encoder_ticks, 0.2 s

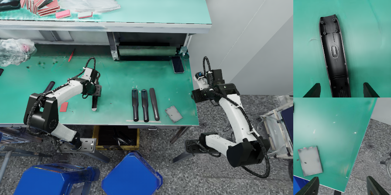R joints 8 63 59 -61 -5 -11, 248 -317 177, 40 13 -91, 33 -94 1, 64. L joints -16 90 53 -34 -9 -10, 325 296 57, 35 5 -93, -7 -99 -8, 58. Camera -168 -17 951, 45 -2 -89, 0 -100 2
2135,2770,2723,1352,1996,1927,64,1866,3070,2652,1662,1951,1934,58

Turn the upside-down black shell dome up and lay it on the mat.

2135,2770,2723,1352,1996,1927,64,1890,3051,2631,1713,1953,1847,58
